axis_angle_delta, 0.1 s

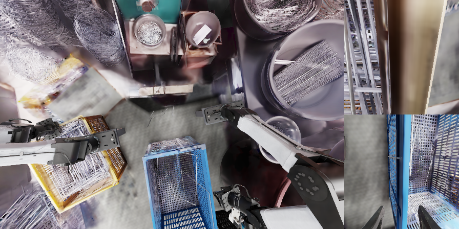R -392 -204 -19, -18 28 -94, 6 96 27, 50. L 115 573 -183, 5 15 -99, 97 22 8, 13. Camera 55 1 554, -2 -10 -99, -22 -97 10

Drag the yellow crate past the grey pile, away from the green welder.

right position: 0.0 0.0 0.0; rotation: -0.26 -0.88 -0.40 0.1; gripper: 5.0
left position: -2.3 -2.3 2.0; rotation: -0.83 0.48 0.26 3.9; gripper: 0.0
